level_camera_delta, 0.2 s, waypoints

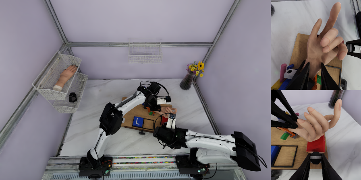R 230 766 331, 15 59 80, 98 0 -19, 24. L 183 744 440, 58 82 -1, -2 0 -100, 28. Camera 883, 1 77 63, 100 -1 0

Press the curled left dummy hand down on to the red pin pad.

R500500500500500500495 L496495503500501491501
